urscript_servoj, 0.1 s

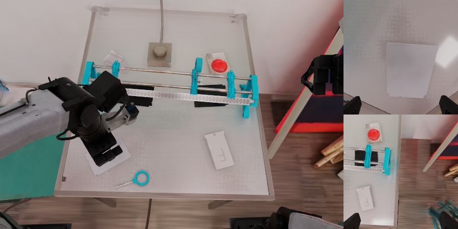R joints -13 76 97 -84 -7 -12, 274 -355 306, 47 1 -88, 0 -100 -1, 95. L joints -38 96 65 -58 -1 18, 232 131 67, 3 0 -100, -84 -55 -2, 95. Camera 11 -17 701, 43 -6 -90, -3 -100 5
servoj([-0.2321, 1.3267, 1.7008, -1.4619, -0.1160, -0.2083]) # right
rq_move(0) # right
servoj([-0.6616, 1.6689, 1.1378, -1.0179, -0.0132, 0.3224]) # left
rq_move(0) # left

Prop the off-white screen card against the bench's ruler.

servoj([-0.6777, 1.7029, 1.1545, -1.0302, -0.0078, 0.3389]) # left
